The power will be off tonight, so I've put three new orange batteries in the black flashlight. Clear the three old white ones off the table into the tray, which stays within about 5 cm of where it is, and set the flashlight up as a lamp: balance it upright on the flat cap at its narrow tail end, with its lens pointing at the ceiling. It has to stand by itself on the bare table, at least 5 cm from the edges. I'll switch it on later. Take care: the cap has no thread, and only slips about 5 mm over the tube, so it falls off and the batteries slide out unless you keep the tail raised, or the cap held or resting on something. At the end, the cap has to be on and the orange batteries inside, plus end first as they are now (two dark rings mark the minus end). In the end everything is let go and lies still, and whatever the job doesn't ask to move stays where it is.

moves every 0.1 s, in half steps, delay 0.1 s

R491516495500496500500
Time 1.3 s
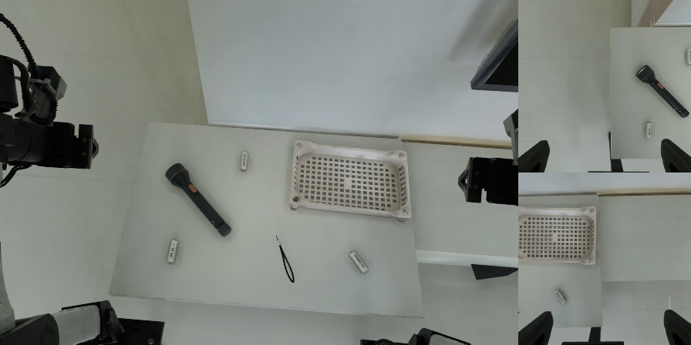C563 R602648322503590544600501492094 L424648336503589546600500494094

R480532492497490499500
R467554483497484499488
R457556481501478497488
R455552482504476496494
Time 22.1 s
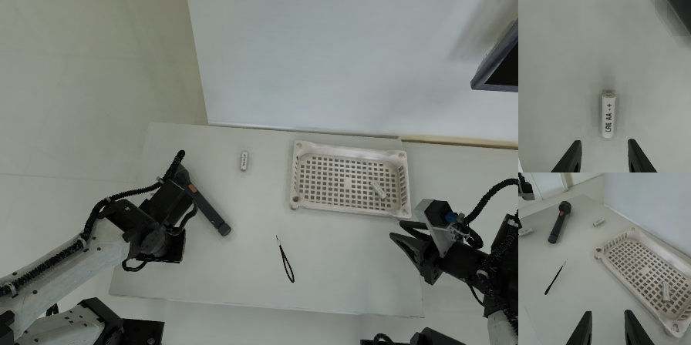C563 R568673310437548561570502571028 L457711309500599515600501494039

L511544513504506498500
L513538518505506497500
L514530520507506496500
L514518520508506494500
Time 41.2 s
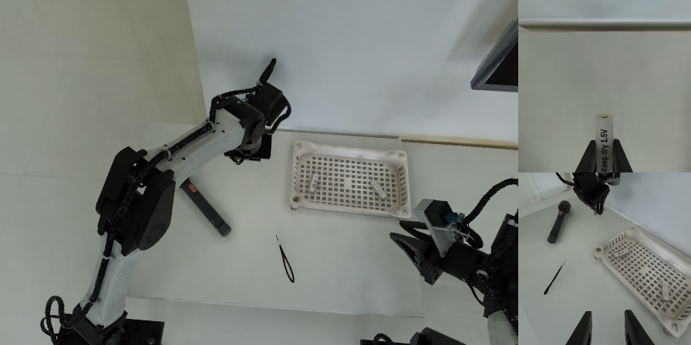C563 R568673310437548561570502571028 L501708369500595531600502495014

L501490502
L501490502
L501494502
hold
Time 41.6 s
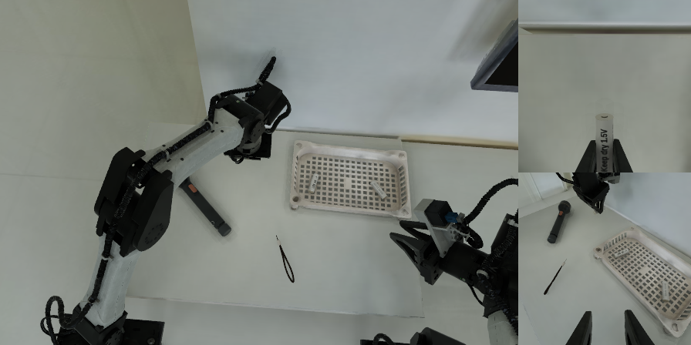C563 R568673310437548561570502571028 L501706370501595532600501495014

hold
L500504500
L500504500
L499504498
L500504500
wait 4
L519502497502506499500
L535500494506510499500
L564498489510516497500
L584496490513522496500
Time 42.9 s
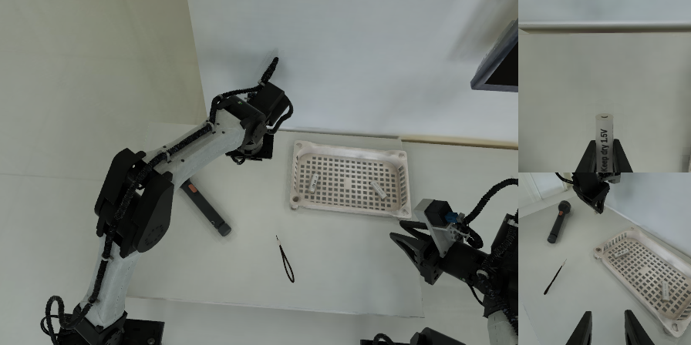C563 R568673310437548561570502571028 L502706369501595532600501494014

L586496498517522494500
L590500507519522493500
L591508508519522493500
L597512510519522493500
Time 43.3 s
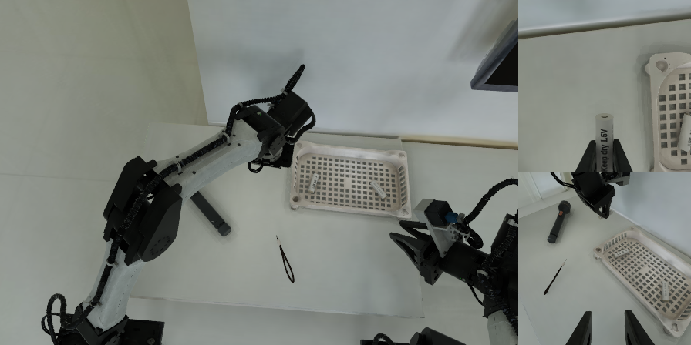C563 R568673310437548561570502571028 L515702364508592538598499482014

L602522508518524496500
L603526505518526496500
L601528506518526496500
L601524506518526496500
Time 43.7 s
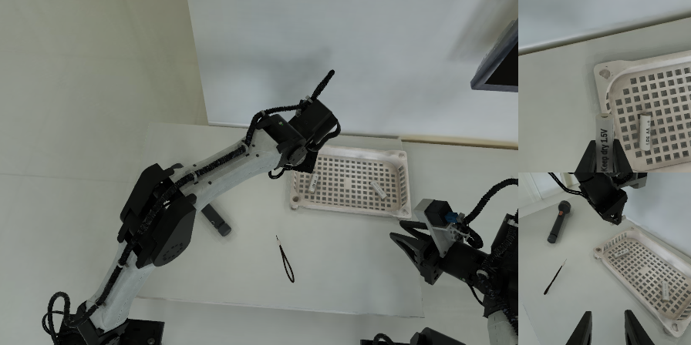C563 R568673310437548561570502571028 L527700363515589543596498472014

L604520507520526495500
L603520505520524495500
L602534503520526495500
L602548503520526495500
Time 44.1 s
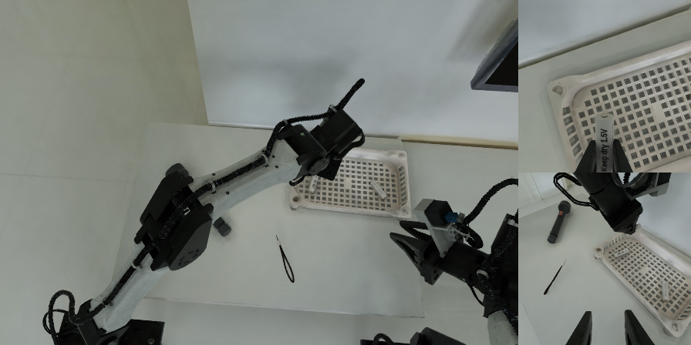C563 R568673310437548561570502571028 L543699360524584548591498458014

L586554507518522496500
L566576512516518496500
L550590515513514496500
L536590518511510495500
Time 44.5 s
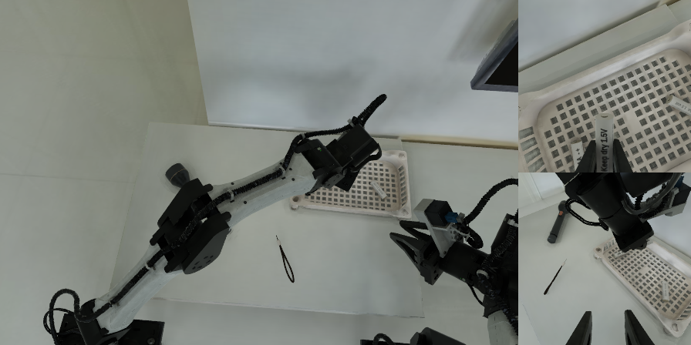C563 R568673310437548561570502571028 L554704359530581550586500449014

L525594514508508498500
L519578511506506499500
L518560509505504497500
L516546510505504497515
